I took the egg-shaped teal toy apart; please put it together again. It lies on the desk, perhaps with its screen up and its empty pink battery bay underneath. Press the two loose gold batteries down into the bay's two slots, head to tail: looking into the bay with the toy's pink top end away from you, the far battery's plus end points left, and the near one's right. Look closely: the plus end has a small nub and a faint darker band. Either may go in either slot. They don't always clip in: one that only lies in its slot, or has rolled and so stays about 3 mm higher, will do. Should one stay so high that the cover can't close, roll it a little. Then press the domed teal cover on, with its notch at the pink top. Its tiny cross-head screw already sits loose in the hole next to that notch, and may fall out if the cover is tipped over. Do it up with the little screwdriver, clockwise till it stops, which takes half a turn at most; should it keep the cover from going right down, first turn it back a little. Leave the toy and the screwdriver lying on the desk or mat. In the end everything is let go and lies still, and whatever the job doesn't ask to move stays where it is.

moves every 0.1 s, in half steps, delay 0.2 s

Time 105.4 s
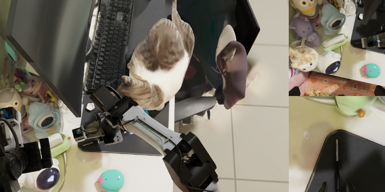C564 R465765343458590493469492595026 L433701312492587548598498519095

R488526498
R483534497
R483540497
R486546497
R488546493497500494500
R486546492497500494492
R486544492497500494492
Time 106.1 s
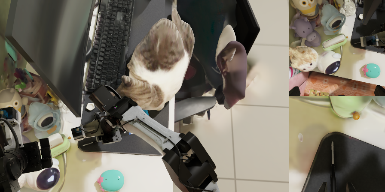C564 R464765344456590495469491595026 L433701312492587548598498519095

R485546494
R484544496
R487538499
R489532499
R490526501
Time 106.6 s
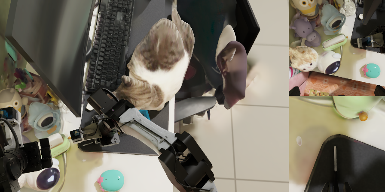C564 R463769343457590493469492595019 L433701312492587548598498519095

R490524501
R491524500
R491524500
R494520499
R497514501
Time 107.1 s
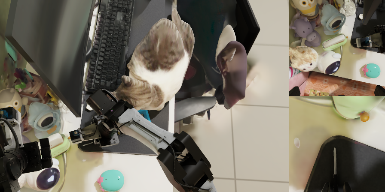C564 R462771343457590493469492595019 L433701312492587548598498519095

R499504502
hold
R502504501
R502504501
hold
R503504499
R503504499
